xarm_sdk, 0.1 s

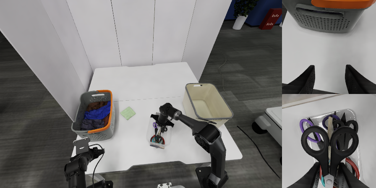R 356 -80 118, 7 6 -100, -52 -85 -8, 23. L 173 346 216, 56 11 -82, 18 -98 0, 41. Camera -94 70 936, 69 -3 -73, -7 -100 -3
right.set_servo_cartesian([355.9, -80.4, 118.1, -175.1, -1.6, -31.8])
right.set_gripper_position(197)
left.set_servo_cartesian([172.6, 346.4, 215.8, -179.8, -34.9, 10.4])
left.set_gripper_position(352)

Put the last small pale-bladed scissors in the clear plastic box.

right.set_servo_cartesian([357.8, -76.4, 105.8, -175.9, -1.5, -31.4])
right.set_gripper_position(0)
left.set_servo_cartesian([172.5, 346.5, 216.1, -179.7, -34.9, 10.3])
left.set_gripper_position(353)
